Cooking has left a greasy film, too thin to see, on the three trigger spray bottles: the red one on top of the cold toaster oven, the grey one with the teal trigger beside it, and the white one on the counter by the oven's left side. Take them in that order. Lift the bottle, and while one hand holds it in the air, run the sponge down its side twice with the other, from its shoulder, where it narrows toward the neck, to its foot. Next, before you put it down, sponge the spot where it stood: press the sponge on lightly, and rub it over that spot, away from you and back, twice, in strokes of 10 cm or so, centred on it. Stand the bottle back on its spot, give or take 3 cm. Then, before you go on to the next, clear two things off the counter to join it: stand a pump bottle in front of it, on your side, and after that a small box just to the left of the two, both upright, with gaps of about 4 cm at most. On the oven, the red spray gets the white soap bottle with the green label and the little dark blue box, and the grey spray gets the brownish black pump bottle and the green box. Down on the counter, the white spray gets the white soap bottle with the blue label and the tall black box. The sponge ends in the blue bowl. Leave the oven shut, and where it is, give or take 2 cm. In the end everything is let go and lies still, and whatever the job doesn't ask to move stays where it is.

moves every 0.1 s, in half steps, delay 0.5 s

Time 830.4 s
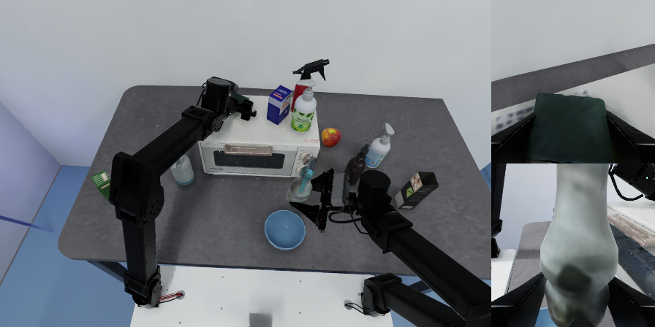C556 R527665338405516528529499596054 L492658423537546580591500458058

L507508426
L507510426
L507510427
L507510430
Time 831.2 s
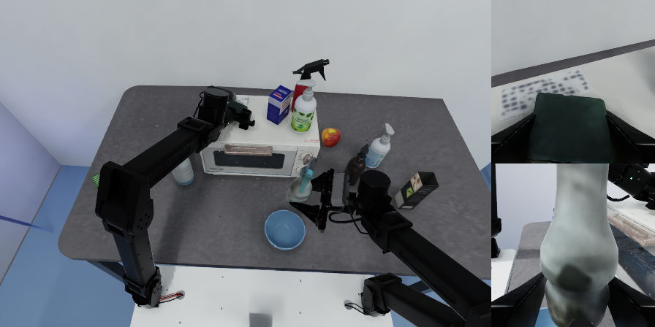C556 R527665338405516528529499596054 L490658409536545582591502459058

L509478482
L506464492
L507450495
L507452499506502496490
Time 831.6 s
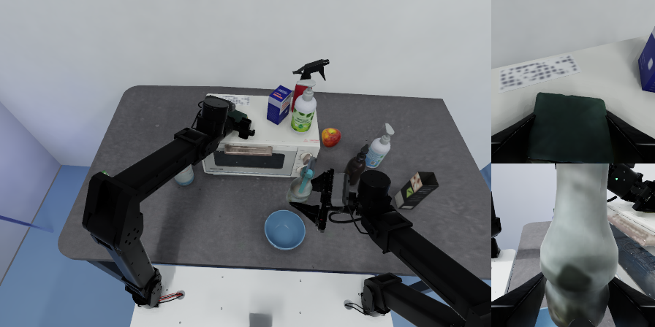C556 R527665338405516528529499596054 L490658401536545582591501459058

L509460500509502495490
L511470501507502495490
L510470503507502495490
L510470503509502495490
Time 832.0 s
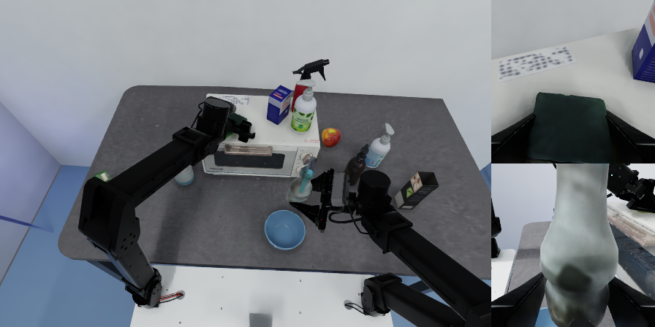C556 R527665338405516528529499596054 L490657399535551579591502458058

L509470504509502495490
L507474504507502495490
L505482503506502496490
L502490501
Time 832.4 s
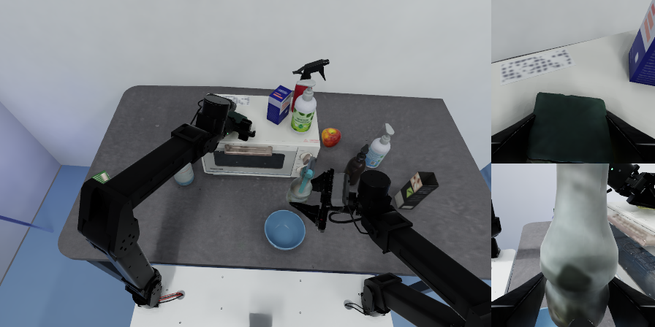C556 R527665338405516528529499596054 L490655399535551578591502458058

hold
hold
hold
hold
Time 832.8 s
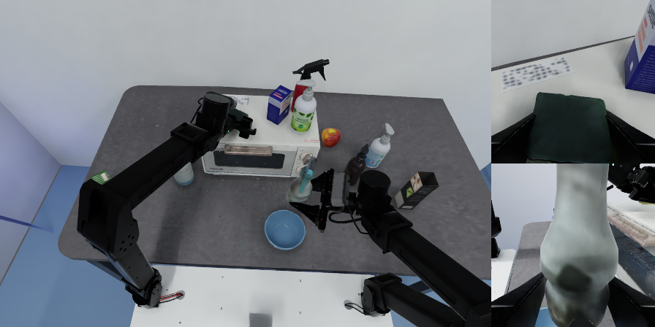C556 R527665338405516528529499596054 L491652399537548580591501458058

L487500489500496500490
L473500478500492500490
L456498467500488500490
L442498460501484498490
L448498466501484498490
L450498466501484498490
